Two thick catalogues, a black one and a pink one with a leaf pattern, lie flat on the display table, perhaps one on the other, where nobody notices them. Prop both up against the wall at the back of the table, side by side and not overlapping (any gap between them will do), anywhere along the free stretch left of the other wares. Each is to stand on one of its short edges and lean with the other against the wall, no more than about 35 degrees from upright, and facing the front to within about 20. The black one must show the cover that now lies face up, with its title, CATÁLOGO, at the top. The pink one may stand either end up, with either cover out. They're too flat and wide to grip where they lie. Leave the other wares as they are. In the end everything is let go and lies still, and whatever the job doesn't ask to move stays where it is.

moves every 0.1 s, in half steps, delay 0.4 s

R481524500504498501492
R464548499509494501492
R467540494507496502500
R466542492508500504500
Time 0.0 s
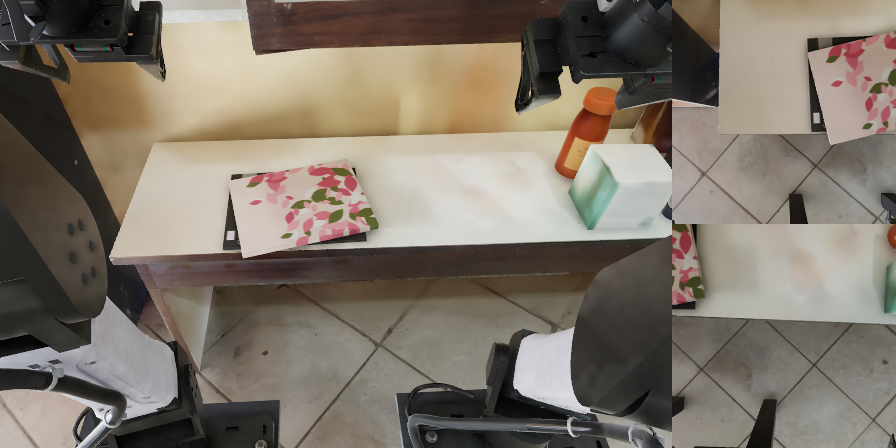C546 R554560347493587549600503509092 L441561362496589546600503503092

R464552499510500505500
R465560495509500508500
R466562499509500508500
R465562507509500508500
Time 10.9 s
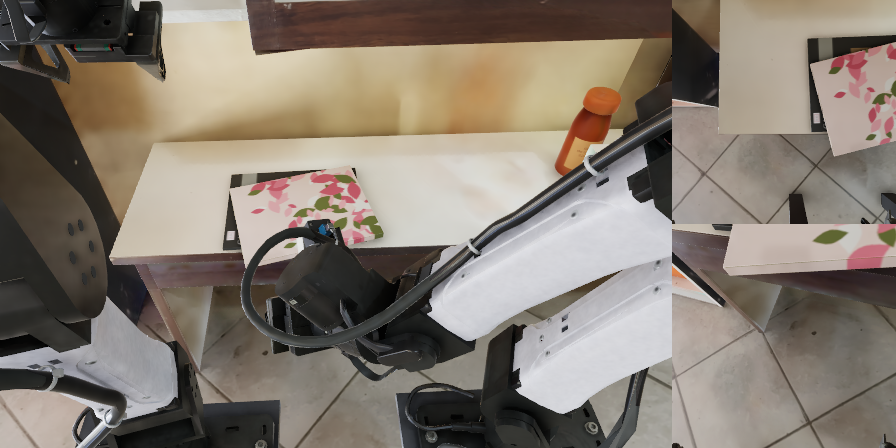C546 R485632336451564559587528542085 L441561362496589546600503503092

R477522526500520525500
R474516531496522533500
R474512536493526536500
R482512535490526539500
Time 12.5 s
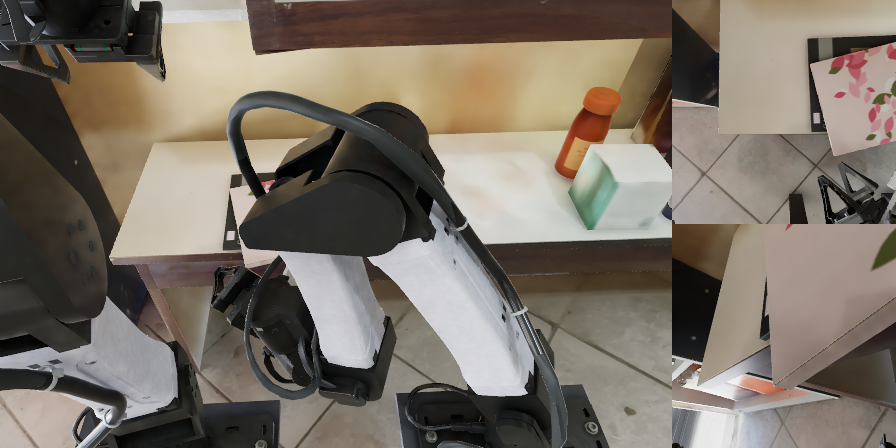C546 R465635351446527580552585507085 L441561362496589546600503503092

R547468522474544538500
R555468520478544528500
R562472517480544521500
R559470521485540518500
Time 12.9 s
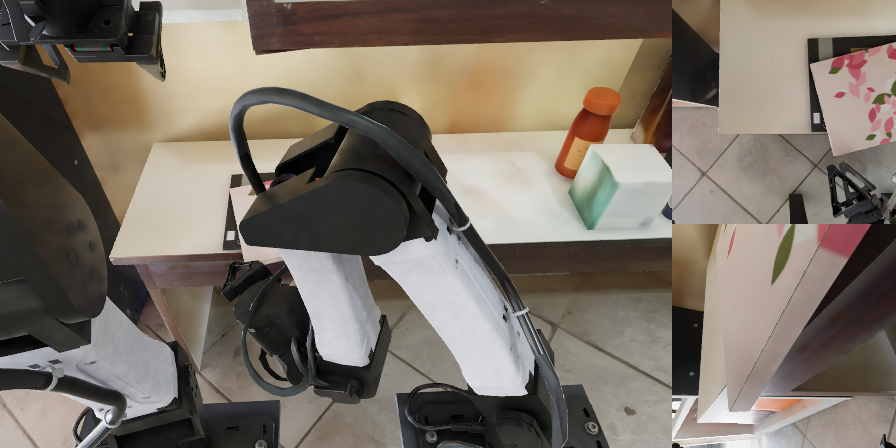C546 R469637353456533584542590486085 L441561362496589546600503503092

R551472521489534518500
R533478531494526519500
R519484540495520518500
R510490545497516516500
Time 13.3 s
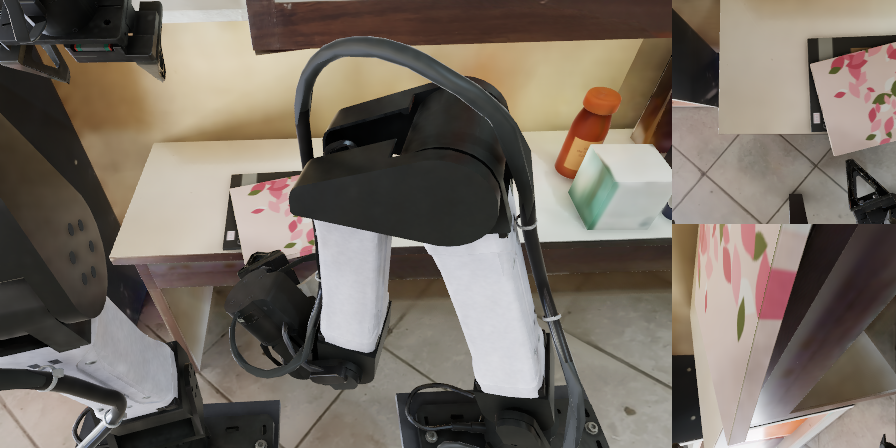C546 R476636354471542586534589469085 L441561362496589546600503503092

R505496541496512514500
R502502533495508512500
R506510523494506506500
R508512518493504504500
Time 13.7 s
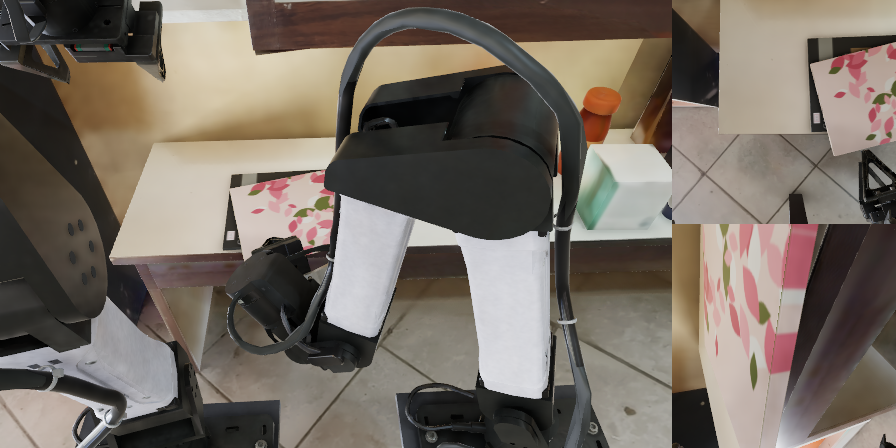C546 R478633359477541588523590464085 L441561362496589546600503503092

R508510518493504504500
R511512520493504504500
R509512520494504506500
R509512520494504506500
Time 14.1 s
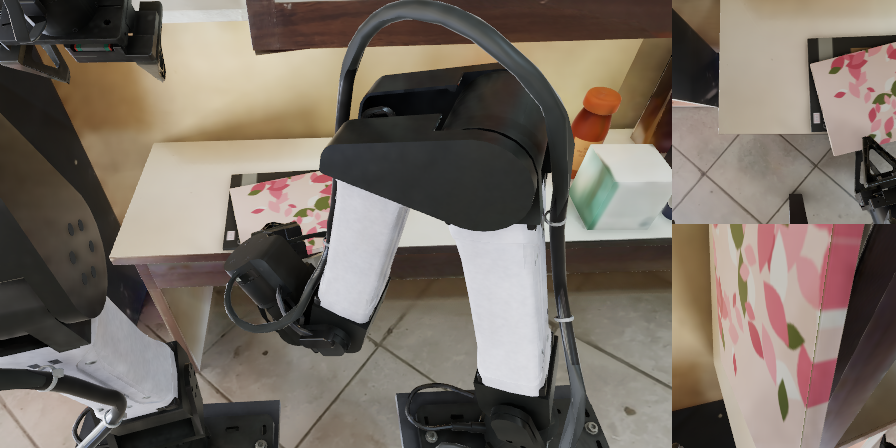C546 R477631363477540589517591463085 L441561362496589546600503503092

R509512514495504504500
R509510508494504502500
R512510505
R512510505
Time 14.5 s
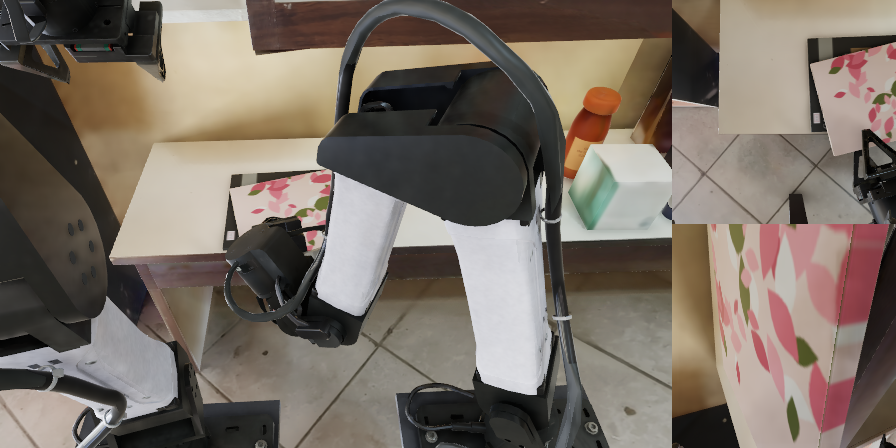C546 R476632366477541588515591462085 L441561362496589546600503503092

R514510504
R514510504
R513508502
R508506499
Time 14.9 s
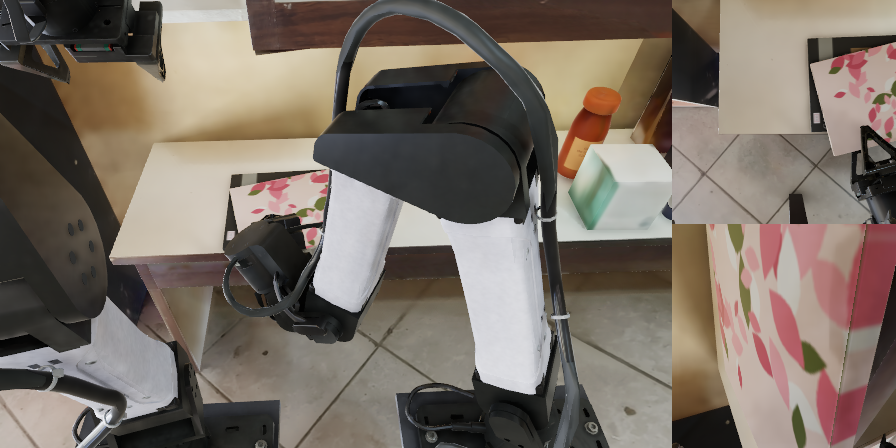C546 R476632367477541588514591462085 L441561362496589546600503503092

R506504498
R506504498
R506502498
R506502498
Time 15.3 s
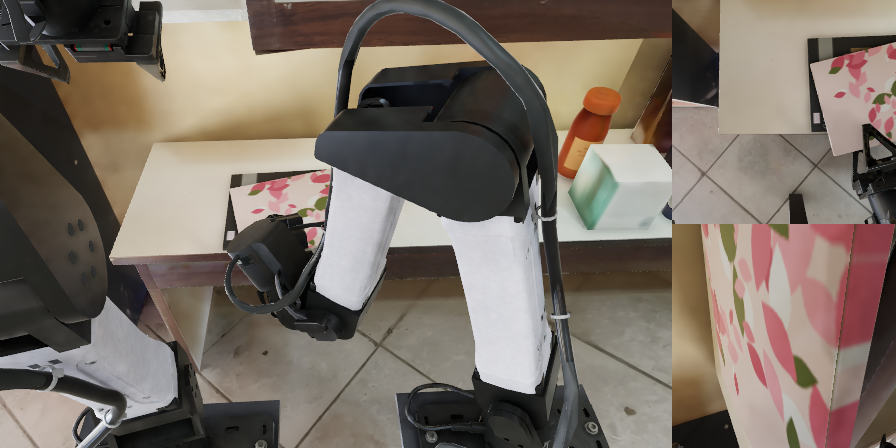C546 R477633367478542588513591460085 L441561362496589546600503503092

R506502498
R506502498
R506502498
R503500497
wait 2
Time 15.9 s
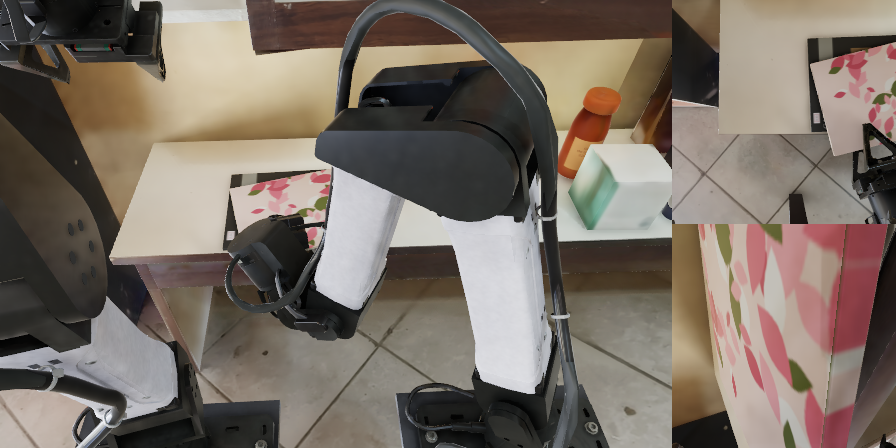C546 R477633367478543588513590459085 L441561362496589546600503503092

hold
R498498507493498498500
R495500512485498494500
R487490523482496495500
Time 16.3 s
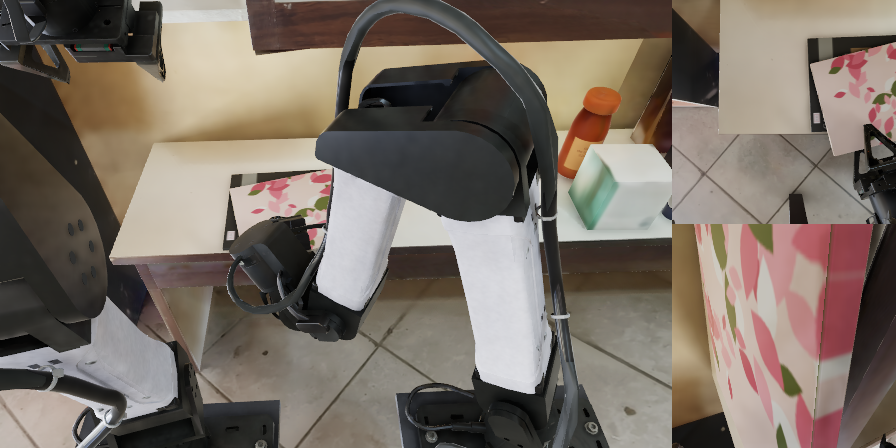C546 R478633367478543588513590459085 L441561362496589546600503503092

R468476531482496504500
R465470528490496509500
R466472524490496509500
R471478522487496504500
R471476526487496504500
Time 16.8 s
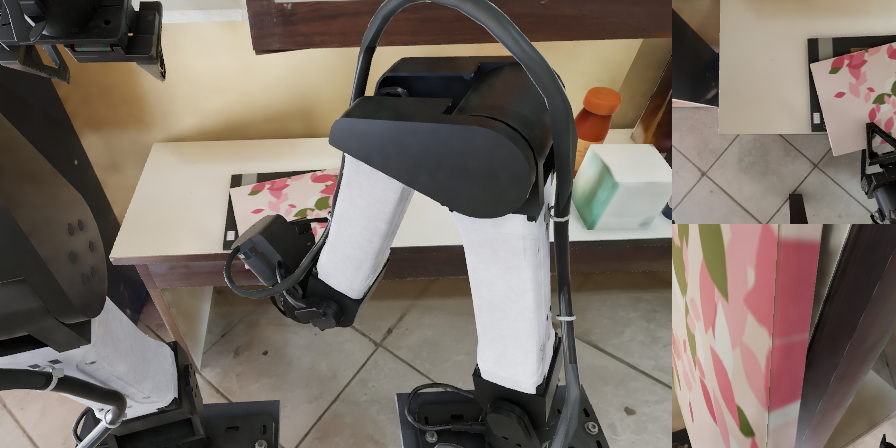C546 R481637368484556581523582448085 L441561362496589546600503503092

R468470530488496508500
R468472530487496506500
R469472527492496507500
R469470523499496509500
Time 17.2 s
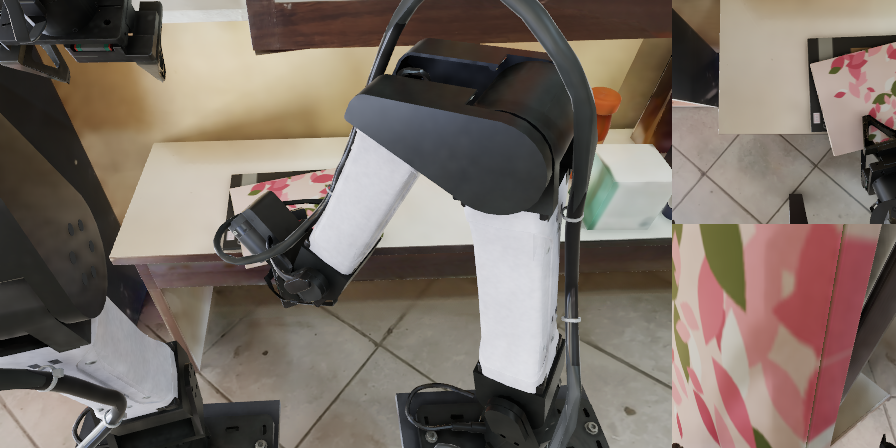C546 R480638369485564575527576440085 L441561362496589546600503503092

R473474515502496508500
R479478513504498505500
R480476515504498505500
R480476515504498507500
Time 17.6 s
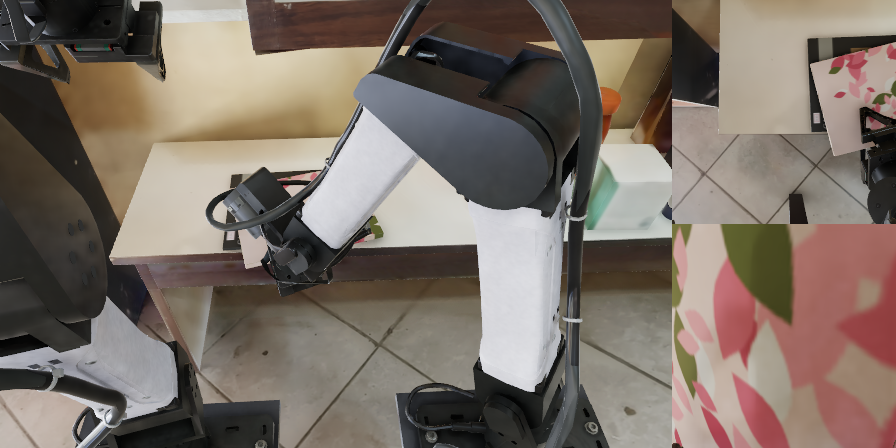C546 R479638372485570570527571435085 L441561362496589546600503503092

R483480512504498505500
R492486507
R494488506
R497492503
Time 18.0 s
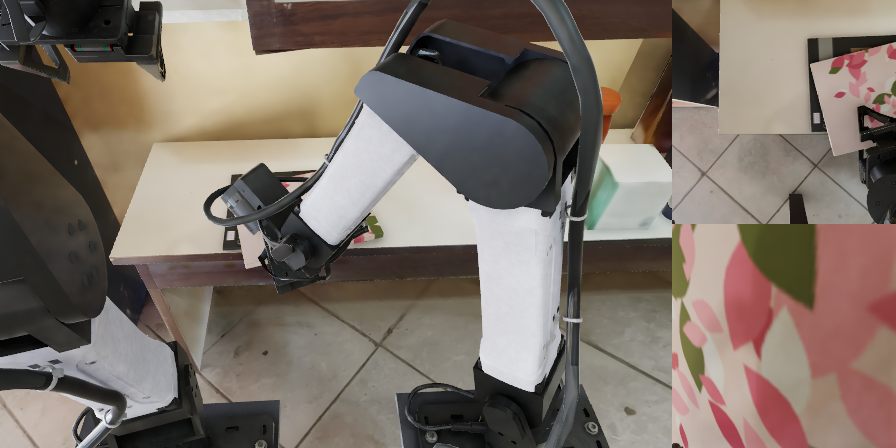C546 R477636372484570570526571435085 L441561362496589546600503503092

hold
hold
hold
R501488497500500500460
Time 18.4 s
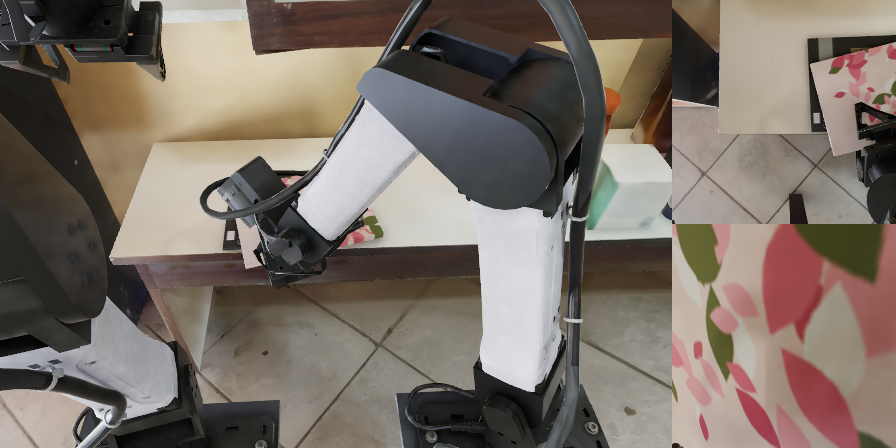C546 R476635373482569570526572436085 L441561362496589546600503503092

R502474493500500500460
R501446502510504505460
R501428510518504505460
R502426518524504503460
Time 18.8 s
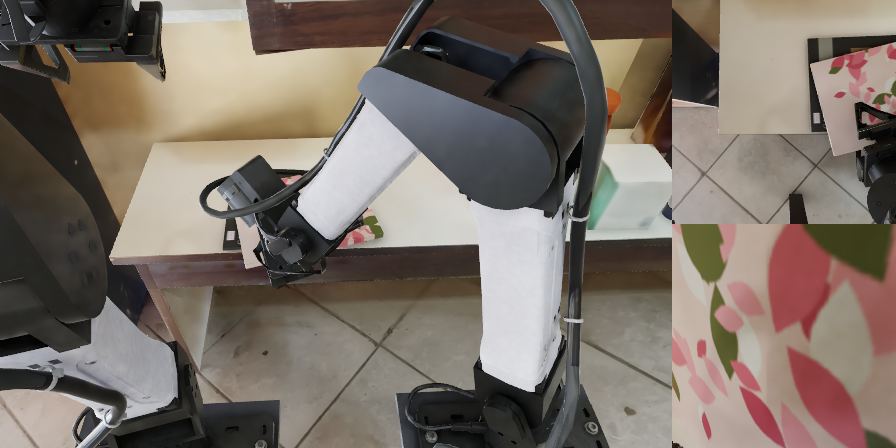C546 R477636372482571568528570434065 L441561362496589546600503503092

R509460501516498493474
R520514483504498486486
R519524481505498488489
R522510484506498487489
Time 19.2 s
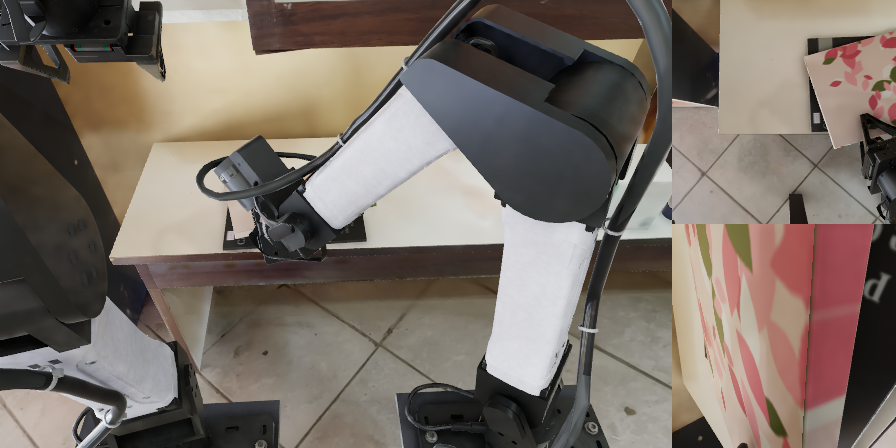C546 R475622375478562575519578441021 L441561362496589546600503503092

R519490487509500489489
R517474482509500489490
R515460474507500489490
R509450476508500493490
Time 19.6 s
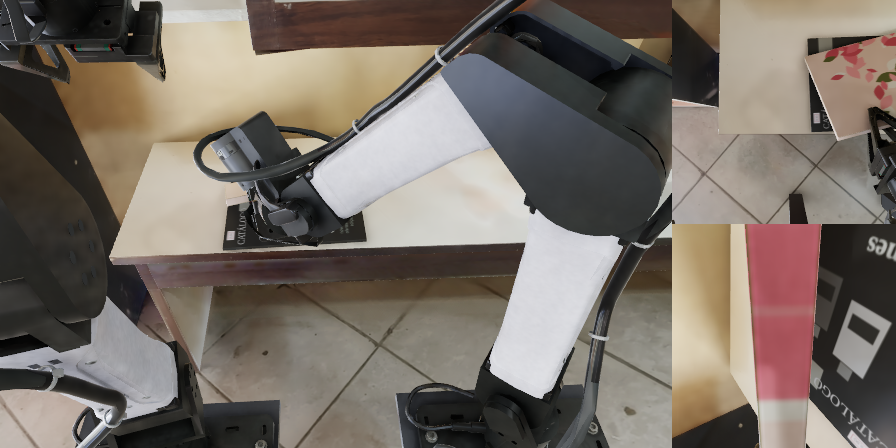C546 R474615377477555580517583447012 L441561362496589546600503503092

R503442482510502497490
R496450493511504501490
R492456502514504504490
R490460508515504506490
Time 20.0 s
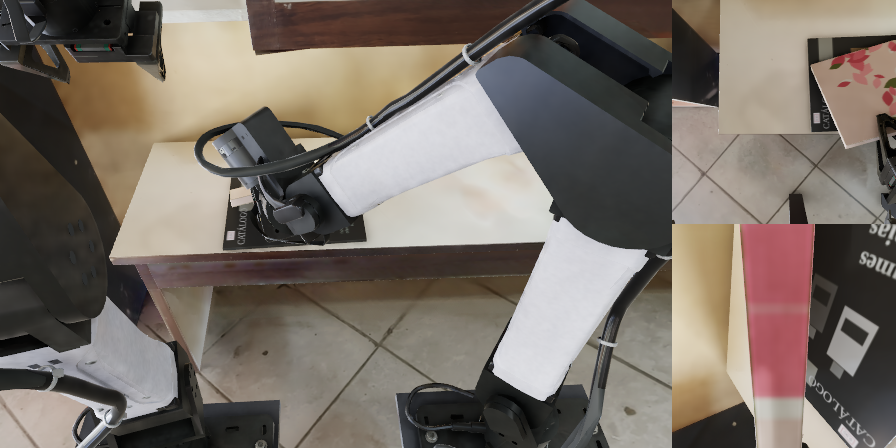C546 R477611373479558579523581447012 L441561362496589546600503503092

R492464507512504505490
R492466507512504505490
R492466507512504505490
R492470507510504505490
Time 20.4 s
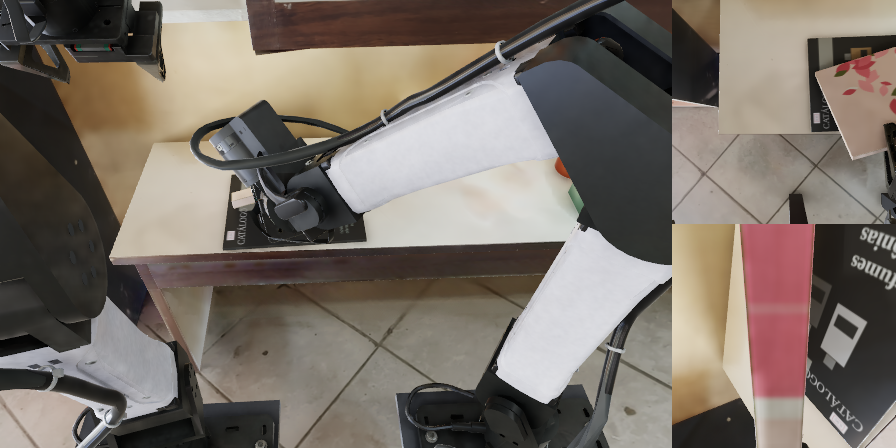C546 R478609371479558579524581446012 L441561362496589546600503503092

R496476506508504504490
R499488503
hold
hold
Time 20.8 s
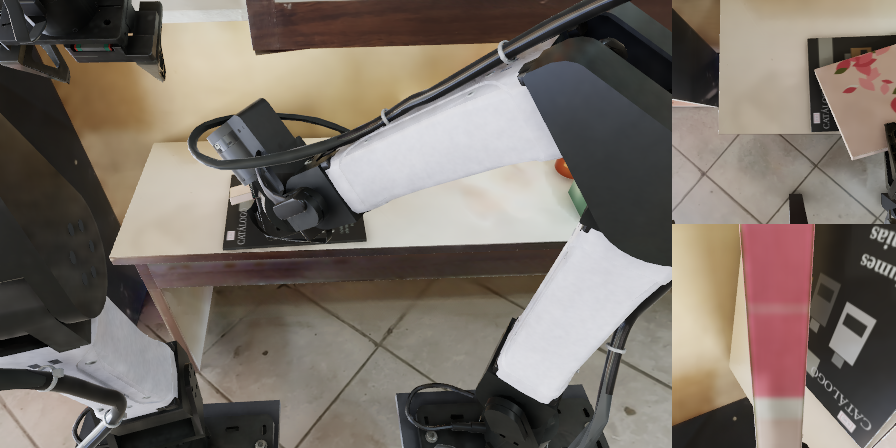C546 R477607372479556580523583448012 L441561362496589546600503503092

hold
hold
hold
hold
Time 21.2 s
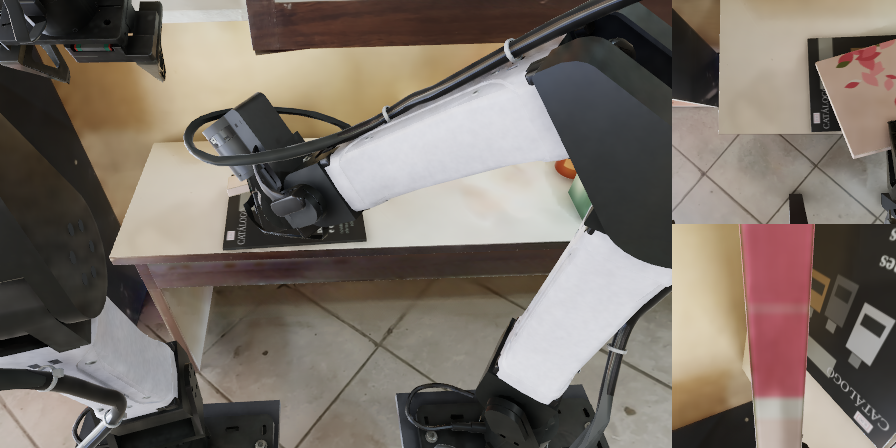C546 R477605372480553582522584451012 L441561362496589546600503503092

hold
R527494493494504502490 L500500500500500500492
R555488488490508501490 L500500500500500500492
R561486486490510503490
R573490493487512504490
R589508494480514498490
R595518494478514497490
R592516491477514499490 L504516501504500501500
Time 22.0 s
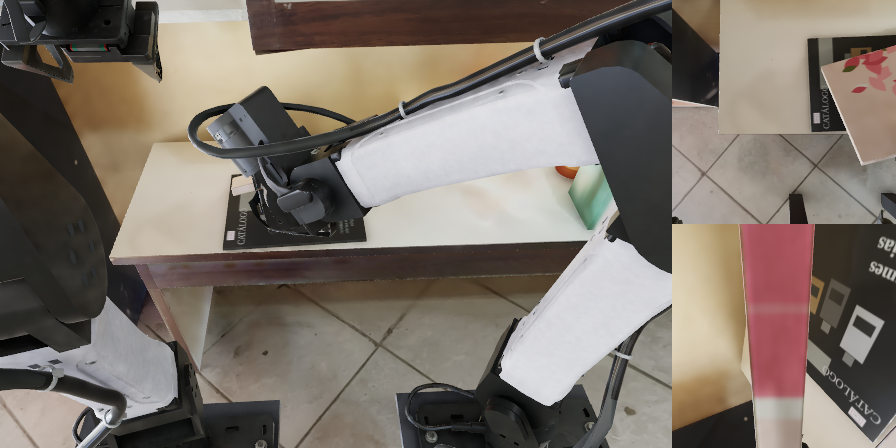C546 R481600370480554582519584449012 L441561362496589546600503503085

R592518487475512500490 L508530499506500500500
R588520486475512500490 L513540494508498499500
R584514481478512503490 L522546491508498499500
R582512473476512504490 L530554488506498500500
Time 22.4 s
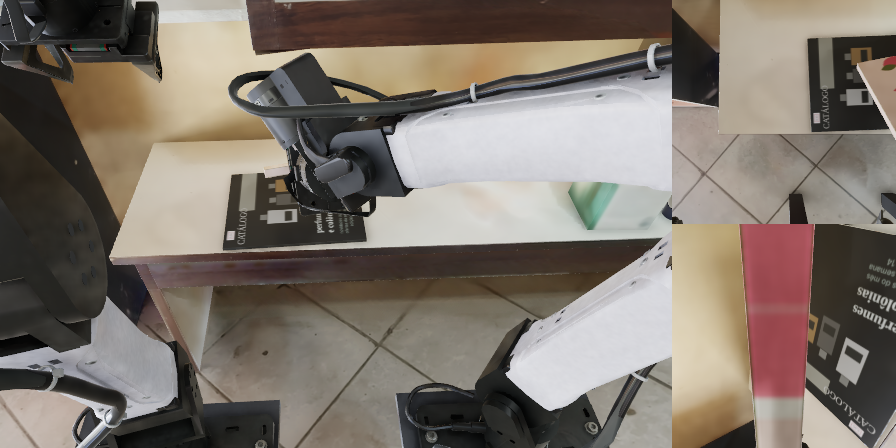C546 R492597370486559579515581443012 L441561363496588547600503503085

R579510472478512503490 L530560488504496501500
R575508471478514503490 L532566494
R572504468480514502490 L536570501502494499500
R570500469480514504490 L535570505502494499500
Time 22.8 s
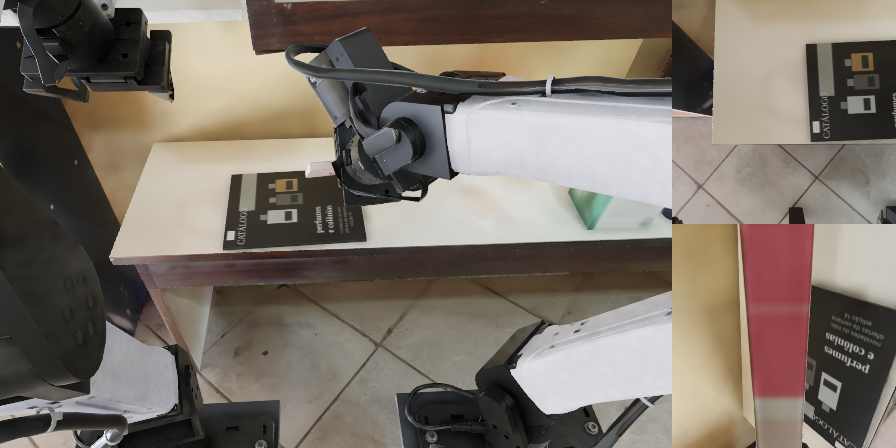C546 R507596368492567574509574434012 L443569363496586551600503502085

R570494469483516506490 L533568517503492497500
R572492468484516503490 L530566526508492498500
R567496468484514501490 L526562529507492496500
R568496469482512502490 L524562530507494496500
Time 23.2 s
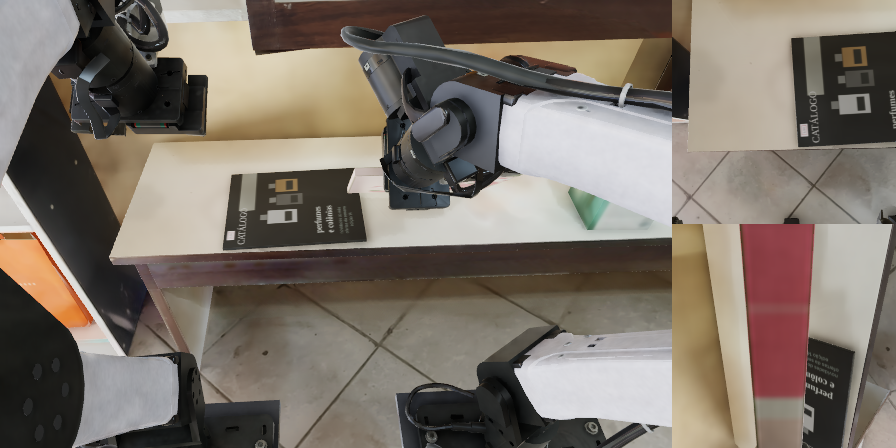C546 R523595362500575566500566425012 L451581364496585553600504501085

R570498471482512502490 L521560533511494496500
R565500473482510502490 L518560530510496497500
R563500475482506502490 L518562524510496497500
R567498478482506502490 L522562522513496496500
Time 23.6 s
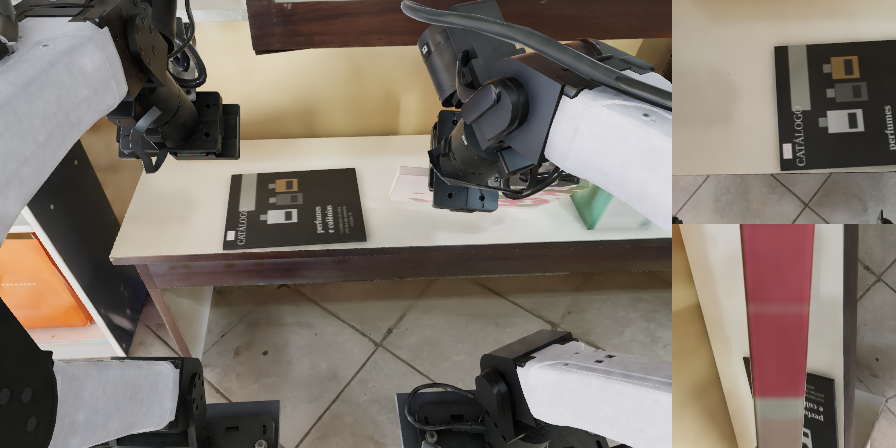C546 R536592357507579561489561422012 L456591370497581559600502502085

R551500483484502503490 L519554513510498497500
R551500488484498503490 L528556508510496499500
R555500488483498506490 L541552510515496501500
R546504491485496507490 L535546503511494501500
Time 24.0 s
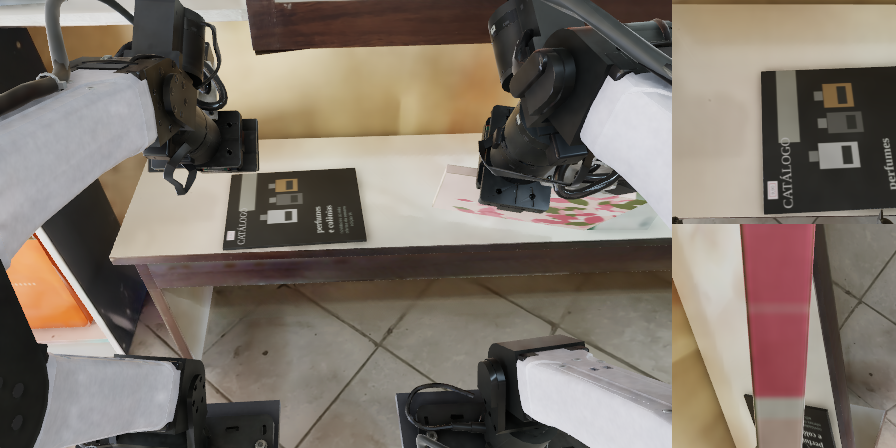C546 R550590352515583554479556420012 L460599377498573568600500502085

R544502492487494506490 L535544510505490503500
R541502491488494508490 L540532525508488504500
R546502491488496508490 L545530527508488504500
R528506495490492509490 L524524515504488505500
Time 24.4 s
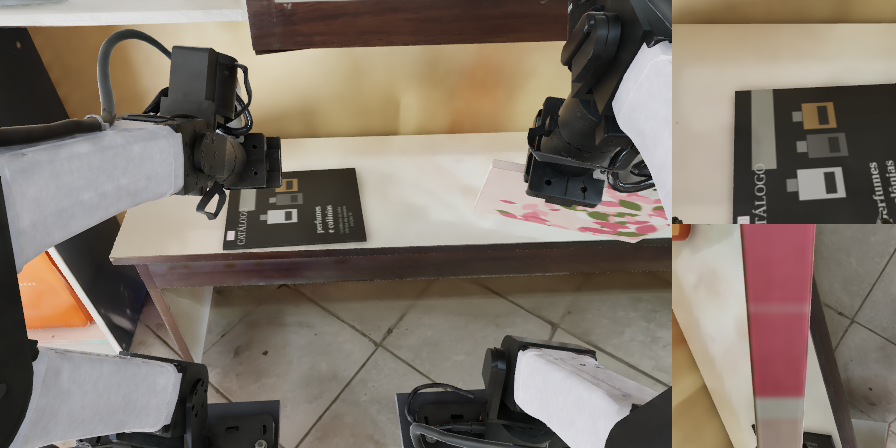C546 R561588350520585549473552419012 L467606379500567574600500500085

R520506496490492509490 L513514519503488503500
R513506496493492511490 L510508524504490501500
R515506495493494511490 L514504529504492501500
R513506496493494511490 L516494530506494498500
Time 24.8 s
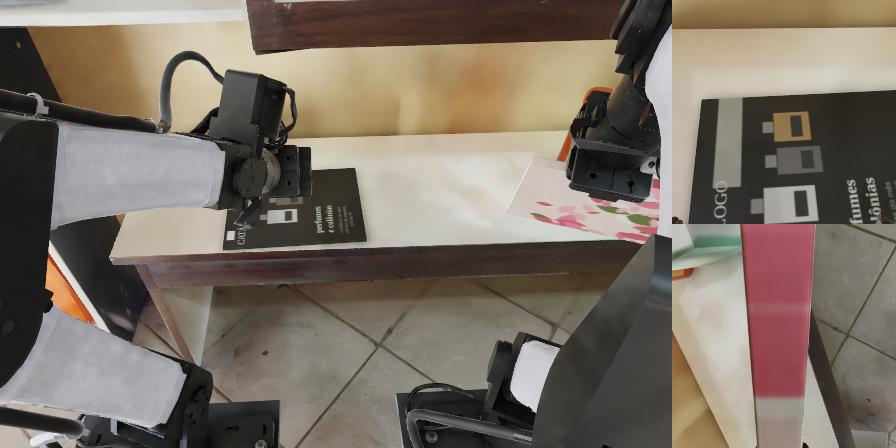C546 R570586348521587545471549418012 L475611384497564577600502502085

R510508497493496511490 L517484532508494498500
R506508498495496512490 L516482530510494497500
R504510499495496512490 L516484529510496497500
R506510498495496512490 L515486527508496498500
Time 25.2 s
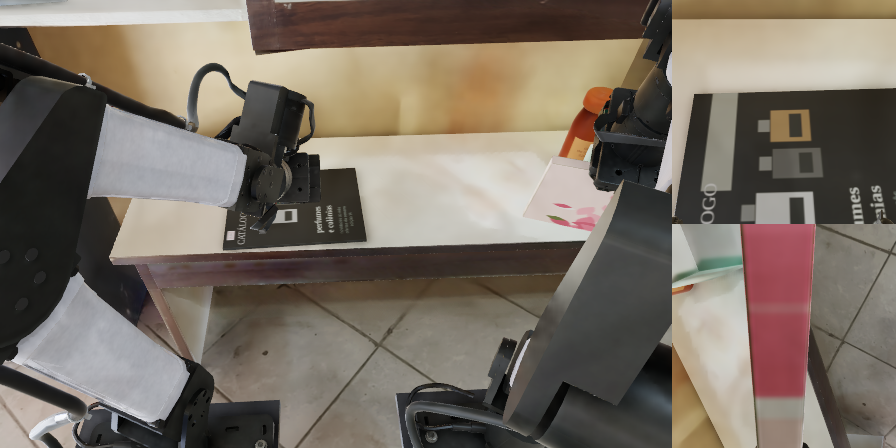C546 R574585347521588543470547417012 L475615386494565576600504505085

R506510498495496512490 L515486527506496498500
R502510499497496511490 L514484523506496498500
R496510501497496511490 L510484518508496498500
R493512504497496511490 L507482515508498498500
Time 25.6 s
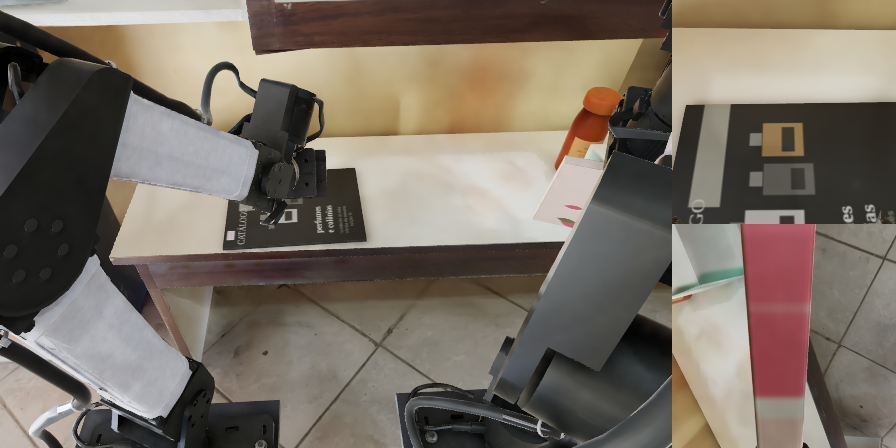C546 R577584346521589541470546416012 L477615389492563577600504507085

R491512505498496513490 L506484513506498498500
R490512503498496513490 L506488511
R490512503498496513490 L506486511
R493510504499496509490 L505488509
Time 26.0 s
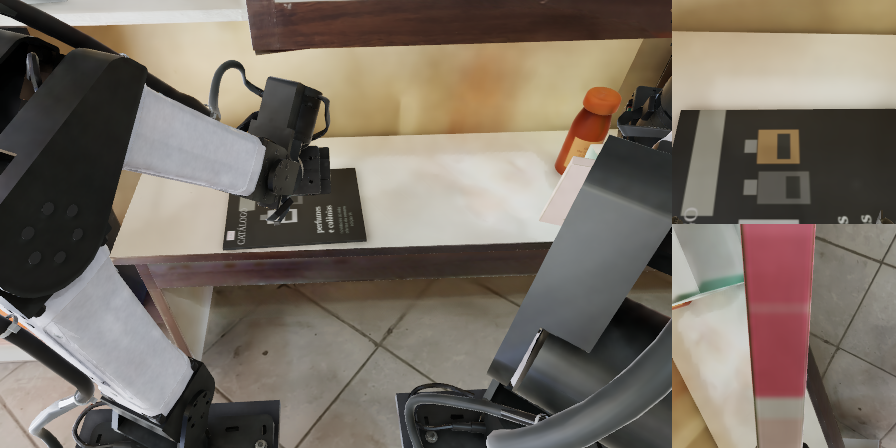C546 R578584345522589540470545416012 L478615390492563578600503508085

R495506504500498506490 L504490507
R496502501 L501496504
hold
hold
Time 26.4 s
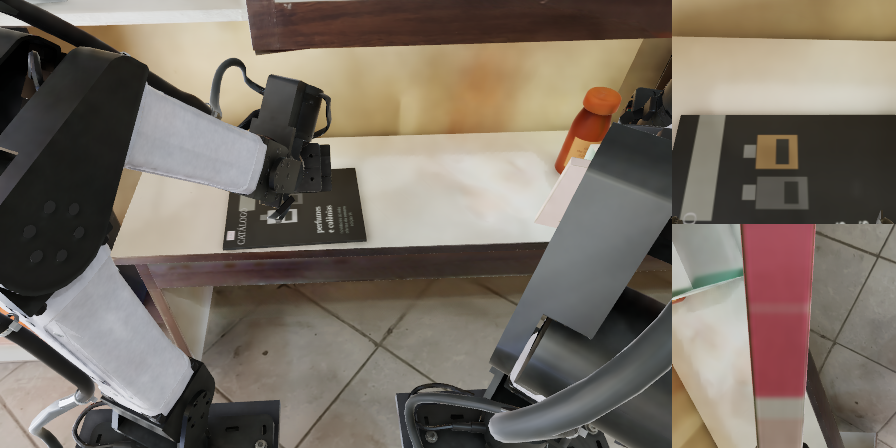C546 R577585346518590540469543415012 L479613391492562578600503508085

hold
hold
L498512526497500499500
L498526551496500499500
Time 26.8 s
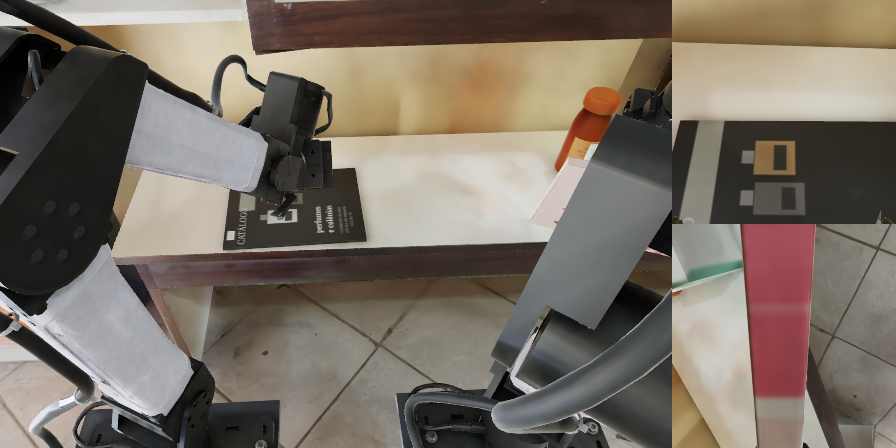C546 R577585346516590540469543415012 L479613392492561579600503508085

L497538568491502499500
L490544573489502499500
L493530555494504500500
L495530554494506500500
L495532561492506501500
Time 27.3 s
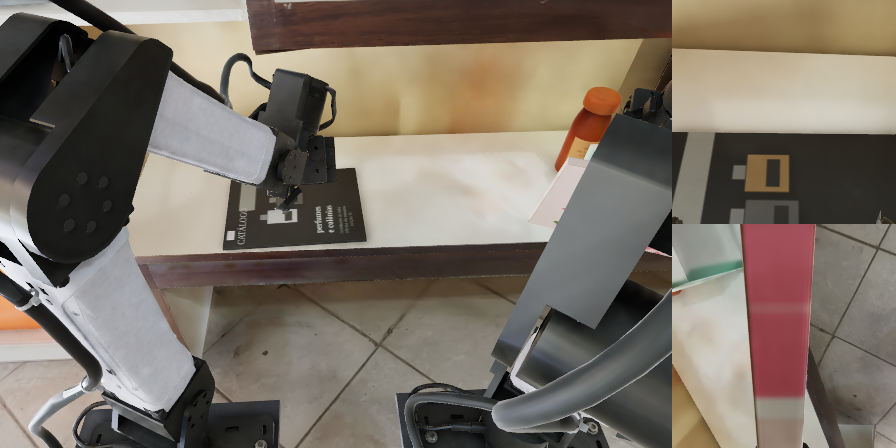C546 R577585346516590540469543415012 L480616399491562578600502510085

L494530552492506501500
L492534553492506501500
L491538557490506501500
L491534545492506501500
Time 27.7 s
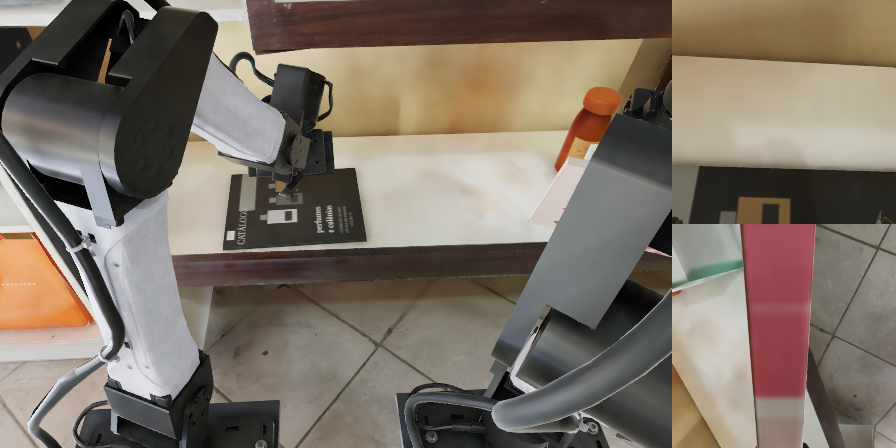C546 R577585346516590540469543415012 L479621409491565576599502510085

L491540530492506501500
L494542525492506501500
L493544523494506500500
L492544513496504499500
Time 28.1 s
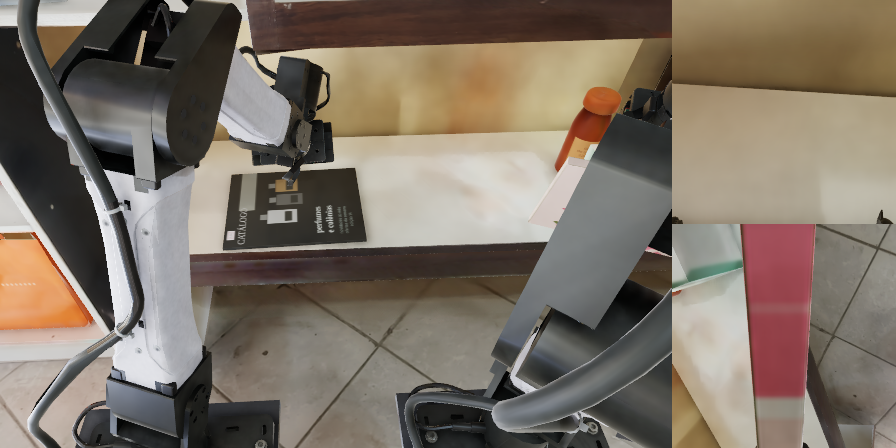C546 R577585346516590540469543415012 L478625418491566574599502510085

L493540504496504501500
L494538500496504501500
L493538498496504501500
L492540496494504502500
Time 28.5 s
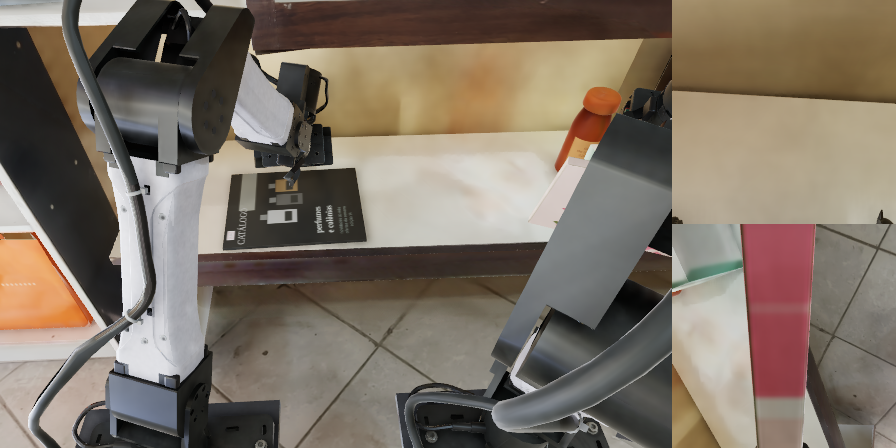C546 R577585346516590540469543415012 L478632423492568573600502510085

L491544492494504502500
L491544490494504502500
L489544480490504503500
L488546470489504504500
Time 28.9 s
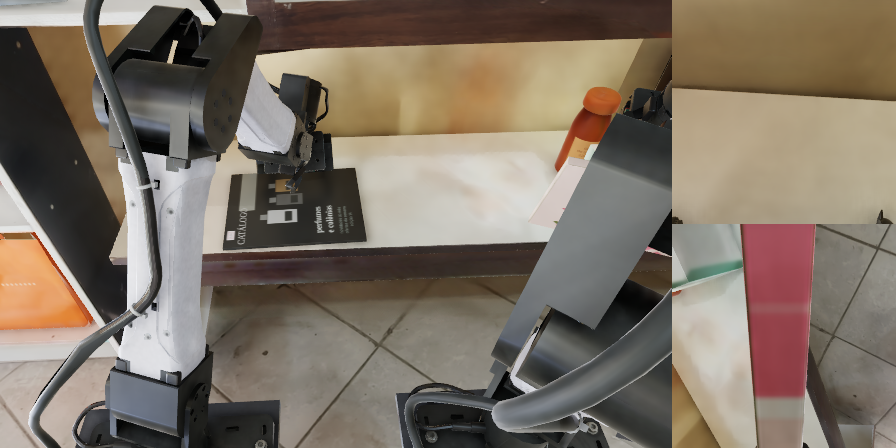C546 R577585346516590540469543415012 L478636424492567573600501510085

L490546451486504502500
L490546432486504502500
L491546415484504503500
L490546404482502504500
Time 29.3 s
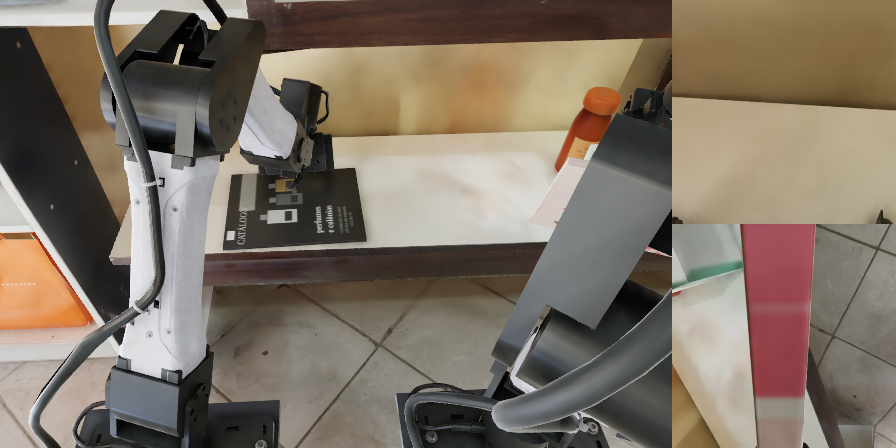C546 R577585346516590540469543415012 L479636426492565576600501510085

L496546403482502502500
L497546400482502502500
L498546398483502499500
L498546398481502500500
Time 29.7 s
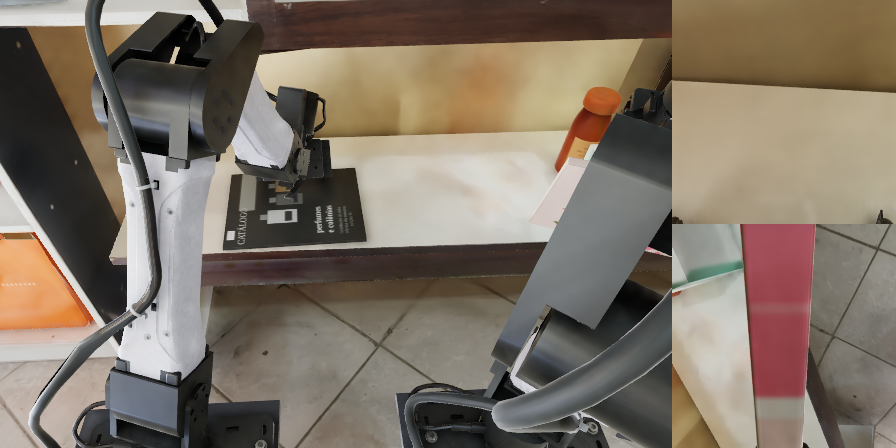C546 R577585346516590540469543415012 L478636420492563577600501509085

L497548400481502500500
L498548404482502502500
L495540415482502502500
L495532426480502502500
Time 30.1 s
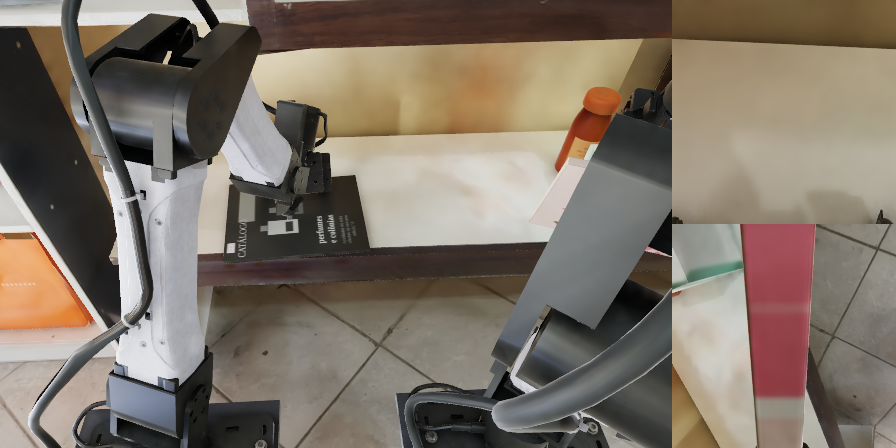C546 R577585346516590540469543415012 L478636411492563577600502509085

L493506441482502502500
L495480453484502501500
L501456451489500497500
L508436453498498492500
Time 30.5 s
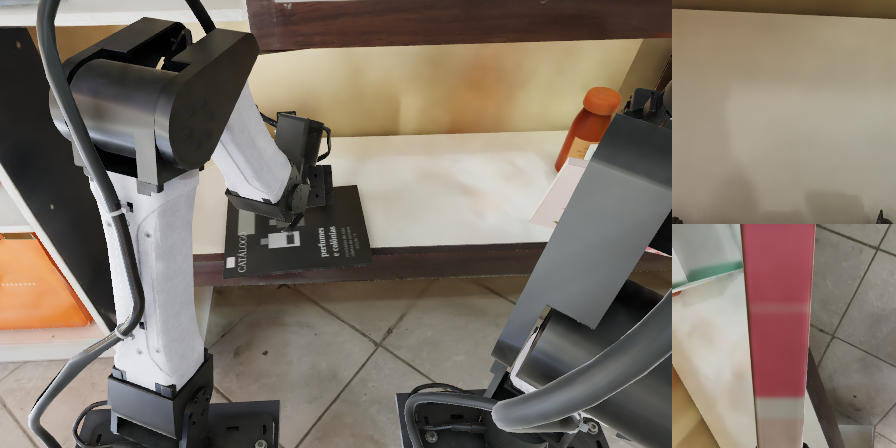C546 R577585346516590540469543415012 L479635404491563577600502510085

L520432445505490484500
L523448429506484481500
L514476428503482482500
L513492422502474480500
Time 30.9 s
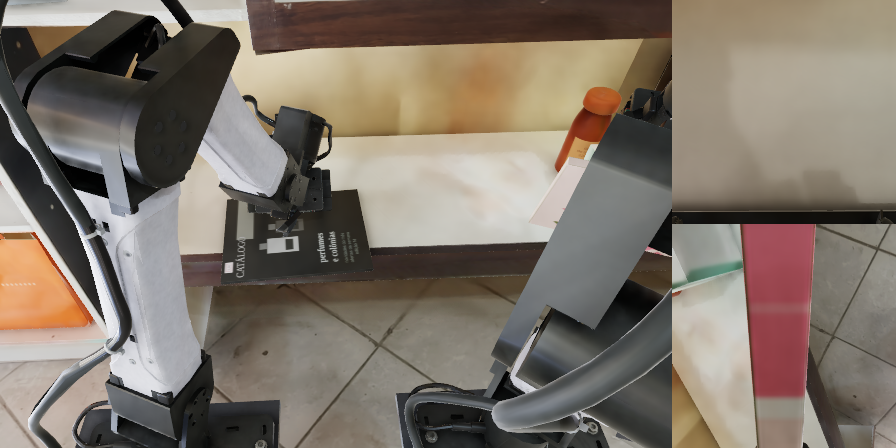C546 R577585346516590540469543415012 L479631397491569571599503510085

L513496418501470479500
L510500427502472480500
L504498429507468477500
L504500421509466476500
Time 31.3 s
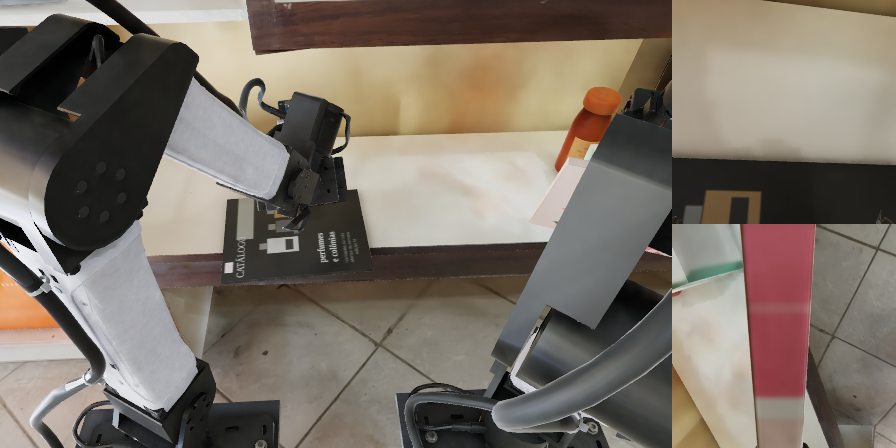C546 R577585346516590540469543415012 L485622388494567574599493515085

L497504434506472481500
L495502434512470477500
L492506425513468475500
L488510437510474480500
